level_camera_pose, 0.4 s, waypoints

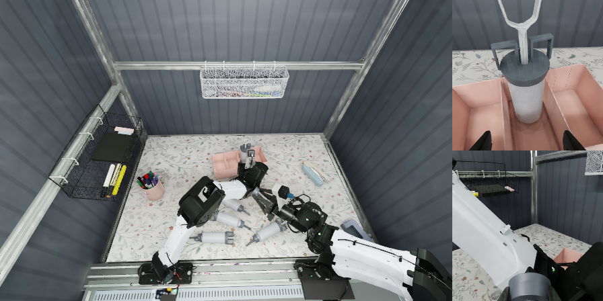R 115 644 338, -80 -5 60, 60 1 80, 31. L 104 797 595, -5 33 94, 100 4 4, 59. Camera 900, 0 77 64, 100 0 0
R529661335420495560560501580031 L526699399495533594600504504059

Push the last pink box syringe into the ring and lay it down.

R528660335421495562562500579020 L526702402495532594600501505060
